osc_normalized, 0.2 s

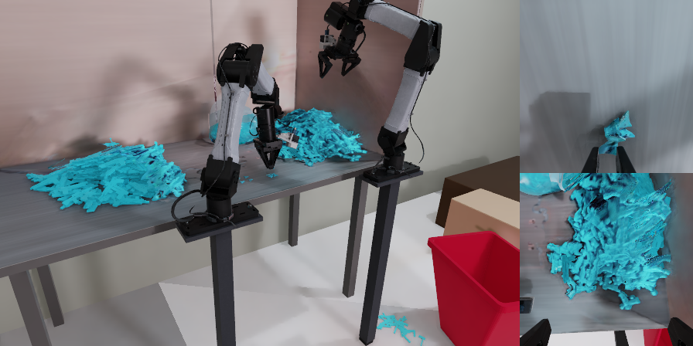R 272 -258 312, 44 -1 -90, -1 -100 0, 95. L 225 28 34, -15 -2 -99, -99 9 14, 15. Camera -767 620 505, 80 -45 -40, -49 -87 0

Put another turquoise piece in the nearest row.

[0.000, 0.000, 0.000, 0.000, 0.000, 0.000, -1.00, -0.002, 0.000, -0.005, 0.004, 0.001, 0.001, 0.72]
